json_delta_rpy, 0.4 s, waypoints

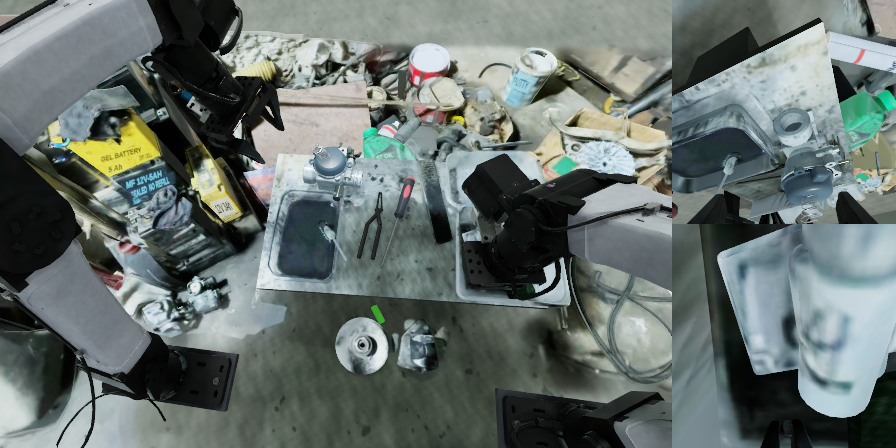R 204 -187 15, -7 -2 -100, 10 -99 1, 8. L 371 185 130, -2 -38 -93, 93 -35 12, 65. Camera 57 3 562, 38 11 -92, 12 -99 -7

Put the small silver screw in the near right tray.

{"right": {"position": {"x": 9.4, "y": 3.1, "z": 14.0}, "rotation": {"roll": 0.2, "pitch": -3.8, "yaw": -0.1}, "grip": 0.25}, "left": {"position": {"x": 0.0, "y": 0.2, "z": 0.0}, "rotation": {"roll": 0.0, "pitch": 0.1, "yaw": 0.0}, "grip": 0.69}}
